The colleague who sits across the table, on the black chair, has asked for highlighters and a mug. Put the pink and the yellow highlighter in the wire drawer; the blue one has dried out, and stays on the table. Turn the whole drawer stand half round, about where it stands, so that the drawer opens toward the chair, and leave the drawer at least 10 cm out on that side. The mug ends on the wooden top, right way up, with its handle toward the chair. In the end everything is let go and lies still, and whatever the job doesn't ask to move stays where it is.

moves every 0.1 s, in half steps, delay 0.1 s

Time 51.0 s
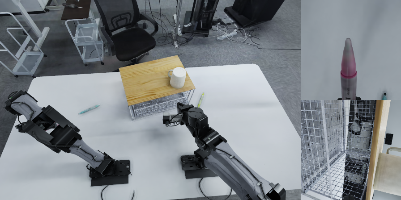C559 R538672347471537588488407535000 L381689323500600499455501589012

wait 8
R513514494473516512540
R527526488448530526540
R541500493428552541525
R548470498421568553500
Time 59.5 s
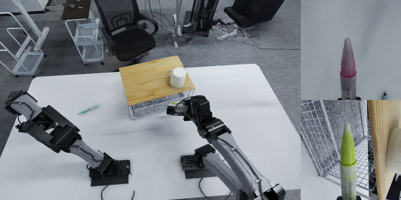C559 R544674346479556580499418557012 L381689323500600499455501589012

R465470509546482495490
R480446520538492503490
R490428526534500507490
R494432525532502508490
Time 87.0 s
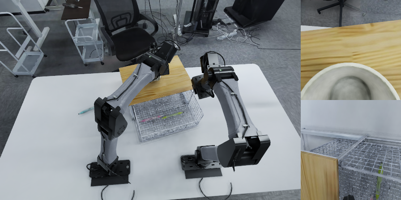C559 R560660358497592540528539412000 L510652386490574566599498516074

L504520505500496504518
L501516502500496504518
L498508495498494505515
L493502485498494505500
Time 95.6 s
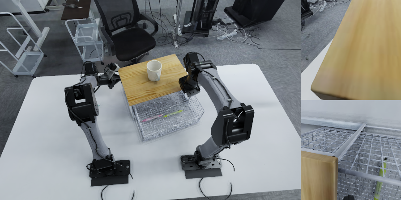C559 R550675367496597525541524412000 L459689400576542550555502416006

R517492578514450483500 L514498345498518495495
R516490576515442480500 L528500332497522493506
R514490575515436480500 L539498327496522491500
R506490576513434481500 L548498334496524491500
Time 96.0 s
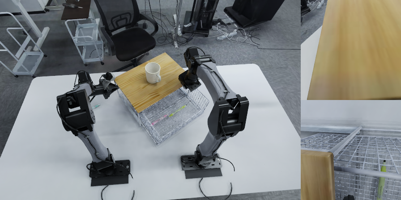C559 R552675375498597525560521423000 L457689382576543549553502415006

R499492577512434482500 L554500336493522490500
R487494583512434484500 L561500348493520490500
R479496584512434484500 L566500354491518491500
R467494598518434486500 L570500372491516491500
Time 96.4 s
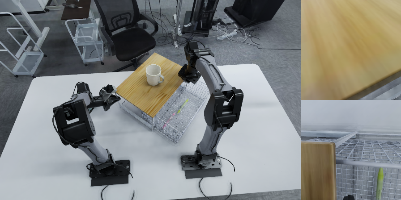C559 R553674385500596527582516445000 L461689362579544544547503412007

R455492610522432486500 L571500389492512493500
R443490613529432487500 L576502405492512493500
R433488615533432485500 L580502414492510493500
R424488609535432486500 L583500426493508494500
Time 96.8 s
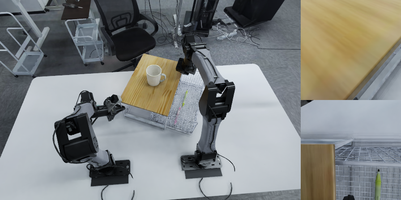C559 R550674400500594535595511471000 L470689347581544540543503410006

R414490606536434488500 L586500433493506494500
R409494596535438491500 L588498443495508494500
R407498586533440492500 L585498451497506493500
R410504569527448492500 L577498461499506492500
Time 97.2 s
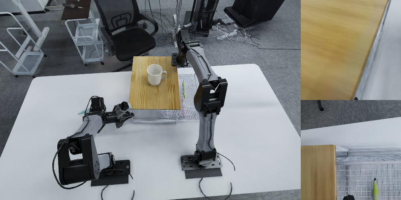C559 R544672413497589546600506495000 L481689338582545535538501408007

R413508556524452494500 L570498466499506492500
R423514543518460496500 L558498474499506494500
R431520533513464499500 L553498476499508494500
R449522523507468501500 L536498477497510493500
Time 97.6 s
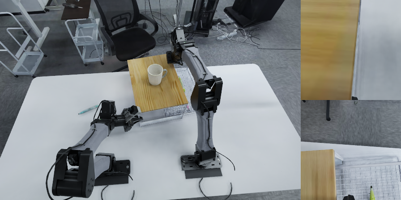C559 R536670422492582557599498516000 L494689332585544529532501405006

R464524518503472503500 L524496476497512493500
R487526515500478504500 L510496483499508492500
R507526516498484505500 L502496486499508492500
R515528515496490506500 L501498487499506492500
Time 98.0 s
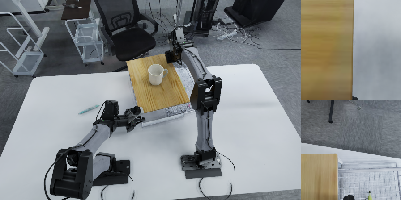C559 R535670424489580559597496524000 L496689331585544528531500405007

R519526513497494503500 L498498490499504494500
R516520512 L501498488499506494500
R514514511 L501498488499506494500
R511512510 L501498488499506494500
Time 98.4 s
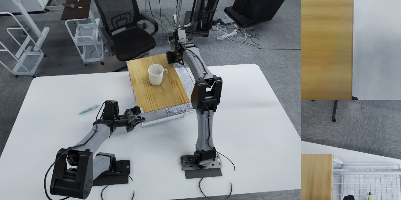C559 R536672424486581557597498526000 L496689331586544527530500405007

R511512510 L501498488498504495500
R511512510 L501498488498504495500
R511512510 L501498488498504495500
R511512510 L501498488498504495500
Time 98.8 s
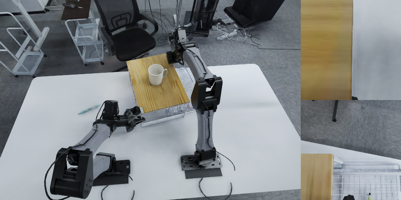C559 R536672424485581557596499527000 L496689331586543527530500405007

R508510507 L502498490498504495500
R502506504 L502498490
R498504501 L505498491
R497504499 L505498491
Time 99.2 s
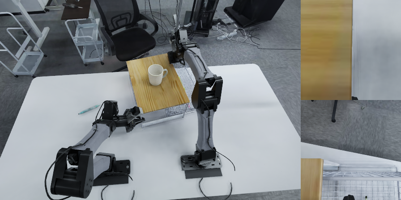C559 R537673426485581557596498527000 L496689331586543527529500404007

R499502498 L503500492
L504500494
L503500497
hold
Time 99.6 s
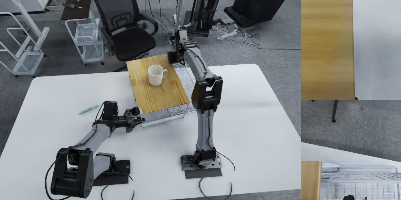C559 R537673426485581557596498527000 L496689330587542525528499404007

hold
hold
hold
hold
R499480503505498502490 L499500503501498502540
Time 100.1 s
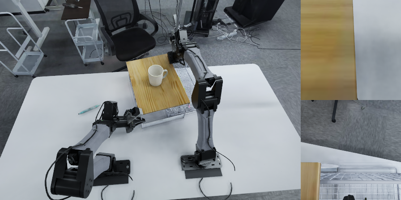C559 R537673426485581557596498527000 L496689329588541525528499404007

R498458510513496505500 L499500503501498502540
R504444509515500509500 L495502504502498504540
R510432508518502512500 L493502503502498505530
R517412499520510515500 L490500493501502506521
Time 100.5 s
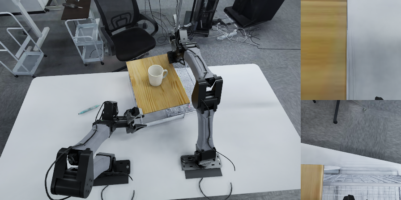C559 R537673426483580558596500528000 L497688328589539523526497403061

R520392487521518521500 L489498485501506506507
R519392443510530528500 L474494481502506505500
R515400410502538534500 L461486482504504505500
R514426371491548539500 L443474510509498505476
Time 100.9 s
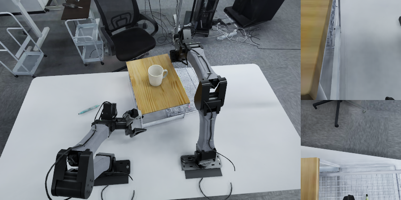C559 R539669424482578560597505522000 L496688325590539519523494403074

R513446354483554540500 L432466530511494506476
R511464344477558541500 L421472579514490507486
R511470344474560540500 L417484614512486508500
R510480338472560536500 L415498643507484506500
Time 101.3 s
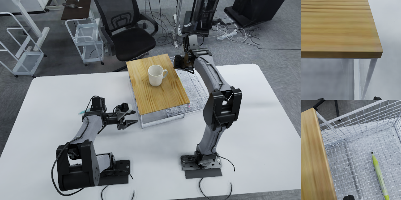C559 R543664401483581556597524494000 L484682335589537528530499405050

R508484332471560533500 L414504659502482505500
R511486329470562531500 L419506672502480504500
R515488329468566527500 L424506679502480505500
R520492329468568525500 L436504684502478505500
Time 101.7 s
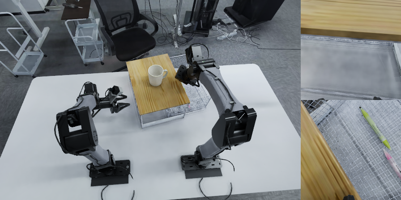C559 R544664377483586549586537465000 L472682359586536536539497408050

R521498326468568521500 L443502690502476504500
R525500331471566518500 L449506689502476504500
R527500335471566513500 L456510691502476504500
R524504362476554511500 L468514672502478505500
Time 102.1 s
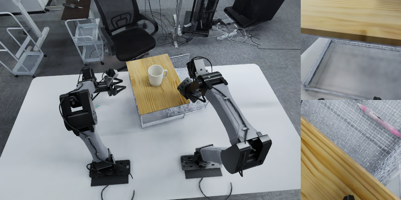C559 R544663353483590541567541438000 L465681387584532543546497411050

R519512386481544506500 L477518655503480507500
R516534427482530499500 L498522617504484509500
R511548460482520495500 L509528594502486510500
R512554484484512489500 L520534570500486511500
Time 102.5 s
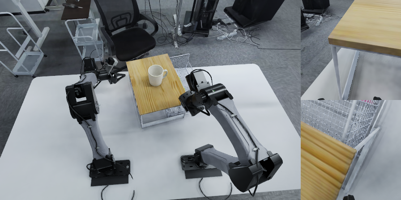C559 R544666339484592535553538424000 L463681407583530547550497414050

R512550497488508488500 L528538562503488512500
R508530512496504491500 L528538553503488512500
R504512523501504493500 L527536549503490512500
R505502522501504493500 L514532542503490512478
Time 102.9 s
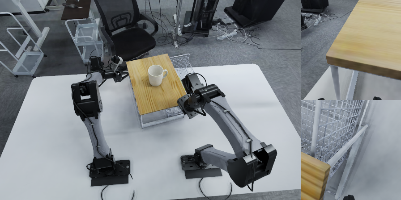C559 R544674338487595527552530420000 L470684411583530546550496413050

R509500516500504491500 L505528535503490512478
R511494506501504493500 L495522533505490511488
R512488501504504494500 L494522527502492510500
R513484501506504493500 L496522526502492510500
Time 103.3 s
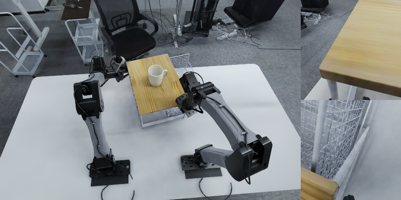C559 R543677340488596524552527419000 L472685413583531547550496414029

R513484501506504493500 L496522526502492510500
R513484501506504493500 L496522526502492510500
R513484501506504493500 L496522526502492510500
R513484501506504493500 L495520524502492510500
R511484500505504496500 L493514519503492507500
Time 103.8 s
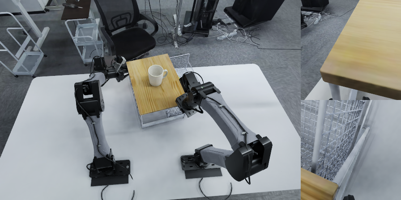C559 R543677341489596525552527419000 L472687414582532547551496414029

R510486498 L490504513505494506500
R507490497 L493500510504496505500
R504494494 L495498504
R503498492
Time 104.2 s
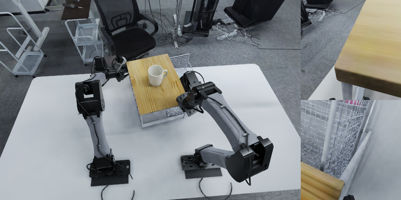C559 R544675341490595528551529419000 L471688416580534550553498415029

R501500493
R502500495
hold
hold
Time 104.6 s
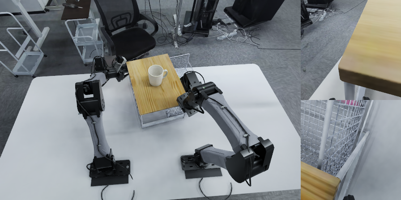C559 R545675341491596527551528419000 L471689416580534550554499416029

hold
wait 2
R495500504500498500506 L500498500500502500495
R495498509 L500498500500502500495
R495498513503498501500 L501500497499502498491
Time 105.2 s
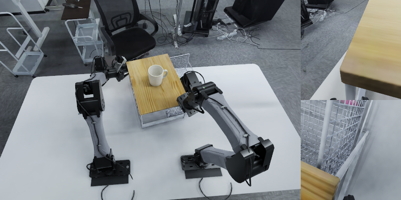C559 R545674341491596528551528419000 L471688416580534550553500416025

R494500516 L500508491497502497491
R492504521 L501510487497502497491
R492502530503500501500 L501508482497504499492
R495504542 L498508470497504499493
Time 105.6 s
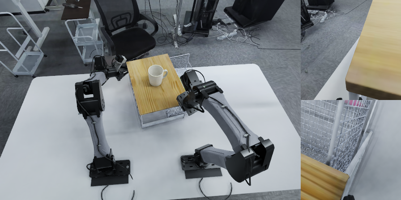C559 R544673342490595528551529419000 L471687417580533550553500415013

R497506552 L491510460497504499495
R506504572505498498500 L478508437496502502495
R513504588509496496500 L469506415494502501495
R523502599516484491500 L465508387493502503495
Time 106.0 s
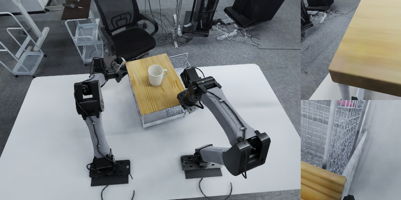C559 R546674344493597523550523417000 L469688413580533551554501416006

R529500608521472488500 L468510370494504505495
R532498615524456485500 L479512356492504506506
R533494623525444482500 L485514353492504506500
R527496633524438480500 L496514359490506507500
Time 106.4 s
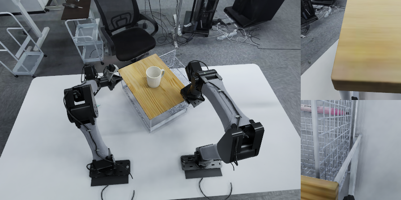C559 R553674352498598521560518422000 L460688398575536555558501419006

R516494639525432482500 L504516367489504505500
R505498643522430486500 L512514376488504503500
R497502644518430487500 L519516380486502504500
R484504650517428490500 L528514391487502506500
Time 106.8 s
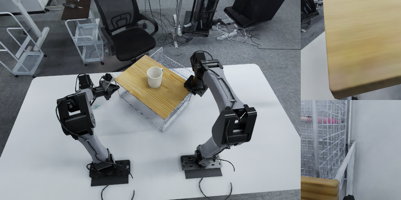C559 R560674366503597522580511441000 L457688382573540556560502420007

R471506651517428490500 L535512397489500505500
R457504659523428492500 L544512397488500503500
R446502664526428495500 L549514399488500503500
R434502666531430497500 L558514404487498501500
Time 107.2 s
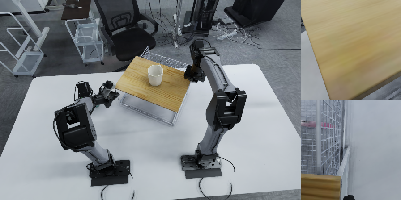C559 R561672386507596527594503467000 L458688370569544558564503423007

R424504663534430498500 L563514406487498501500
R416508650536432497500 L572514406487498501500
R405510639536432497500 L574514410487498499500
R400516619534438498500 L575514418489498500500
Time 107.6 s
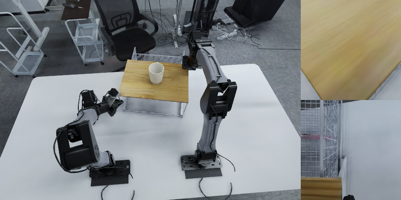C559 R559670404506592538599498490000 L465689359566547559566502425007

R398520605530442499500 L574512425488498499500
R402526585523450503500 L567512435490500498500
R405530571518454505500 L560512443492504497500
R413534554513458510500 L549508454495508498500
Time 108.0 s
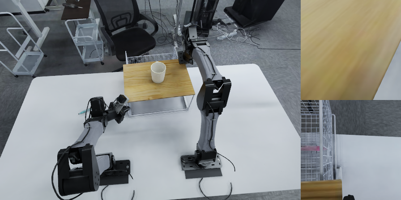C559 R554669418503585553599489511000 L476689348564550558567501425006

R421538544509462511500 L543502463497510497500
R443540539506468513500 L529502472498512496500
R464542538504472514500 L519500478498512495500
R482546532500480515500 L511500484498508496500
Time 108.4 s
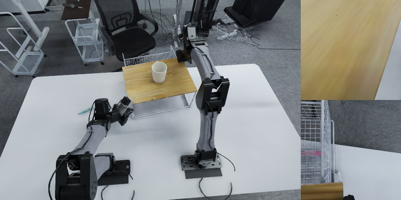C559 R552668423500582558597486519000 L480689345565551557565501424006

R498546529498486514500 L505502487498506496500
R494544525499490512500 L505502487498506496500
R491540524500490509500 L507502486498508496500
R487534521501492508500 L509502485498508496500
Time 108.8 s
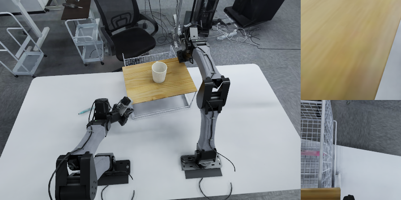C559 R552670424496582557597489523000 L480689345565550557565501424006

R487534521501492506500 L509502485498508496500
R487534521501492506500 L509502485498508496500
R487534521501492506500 L509502485498508496500
R487532519501494506500 L509502485498506496500
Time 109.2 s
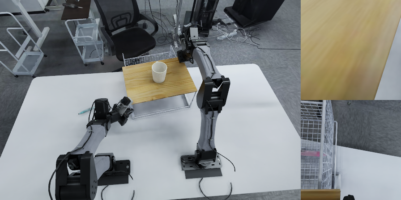C559 R552670424494582557597490524000 L480689345566550556565501424006

R488528512498496505500 L507502486498506496500
R488522503497496503500 L508502488498504496500
R490516498 L506504489
R490514493 L505502491
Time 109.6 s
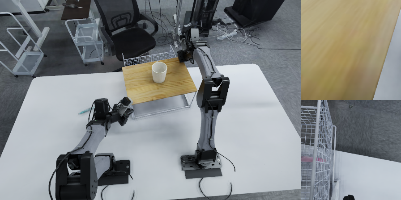C559 R553672427492581559596491525000 L480689345567550555564500423006

R490512493 L503504492
R492512493 L501504493
R491510491 L502502495
R492510493 L501502497
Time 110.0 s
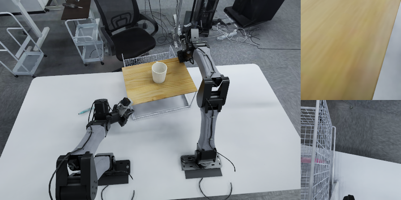C559 R553673428491580559596491526000 L481689344568549555563500422006

R494508492
R494508492
R494508492
R494508492
R495508494
R495508494
R495506494
R496506495
R496506495
R496506495
R496506495
R496506495
R496506495
R496506495
R496506495
R496506495
R503502483492502501490 L500502500498500501540
R511498471490504502500 L500502500498500501540
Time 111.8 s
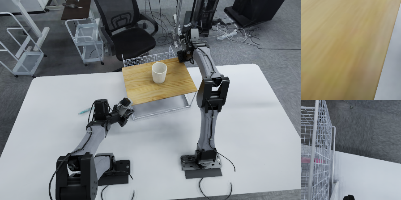C559 R553673428491580559596492526000 L481689343568549554563499422014

R520482471494504505500 L496498502501502502540
R527466473499504507500 L495492502505502502530
R529426482513502510500 L494488496505506502521
R531386491527500512500 L497484488505510502507
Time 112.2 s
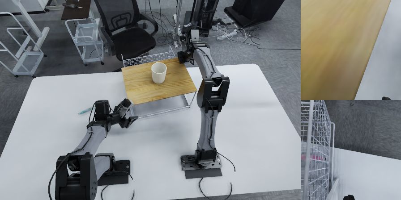C559 R553674426491582557597493525000 L482690341569550551562495422071

R525350473542494516500 L488476473505512502500
R523322453555490519500 L476468460506514504500
R516314409561486523500 L459454453508516503518
R508314387568482524500 L450446448510520502518
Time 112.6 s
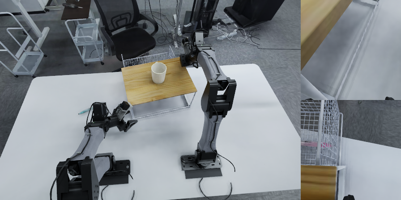C559 R553670416483581556596501528000 L480689336571552547559492420078

R501332361568478524540 L430436457513516499509
R495346351567474523540 L420428463515514495500
R499360351566474521540 L405432479517506488500
R506370348565476517540 L398438489517500484500
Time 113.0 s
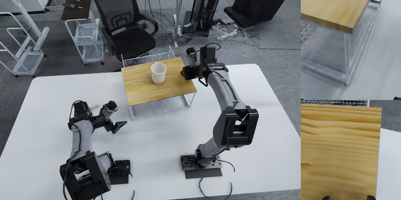C559 R549660386464569562591512540043 L465680334571550550560496420091

R508374356565480513540 L418456488515496485500
R507378363565482508526 L439464490515496489500
R517382400563492503510 L475476489511500495500
R526392431557502496500 L490486492505502498500
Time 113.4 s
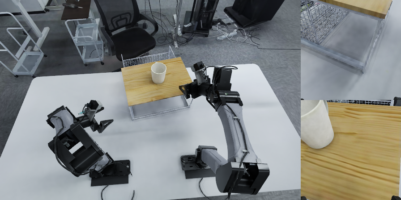C559 R547650361451552570585513551090 L450677334571543556564494423091

R526414471545504493500 L499486494
R525434491533506492500 L498488496
R524444500529506491500 L497488497
R525446502527508492500 L497488497
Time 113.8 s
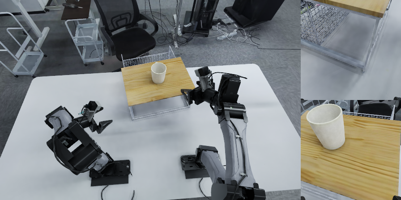C559 R548645354448544574584509554091 L450677333571542556563496422091

R526446504527508492500 L497488497
R526446504529508491500 L497488497
R521448504526506490500 L497488499
R511454504523504492500 L497492499
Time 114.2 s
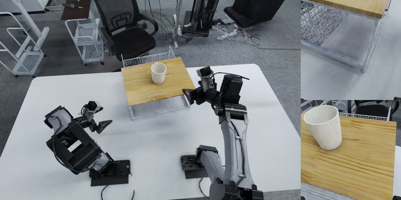C559 R550643354450542576585507552091 L449676333572542556563496422091

R505464506517502494500 L500494500
R505474506512502497500
R504480505508502499500
R503486503
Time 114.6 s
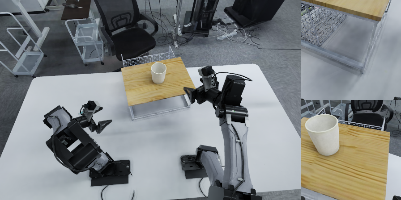C559 R550640354451538579585501552091 L449675333572542556563495422091

R503492501
hold
hold
hold
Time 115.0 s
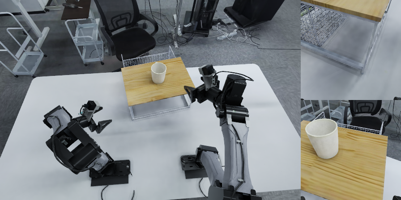C559 R550638355452536580585499552091 L449675333572541556563495422091

hold
hold
hold
hold
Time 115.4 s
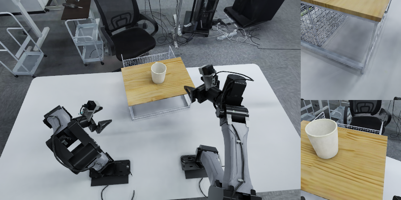C559 R550638355452536580586499552091 L449675333572541556563495422091

hold
hold
hold
hold
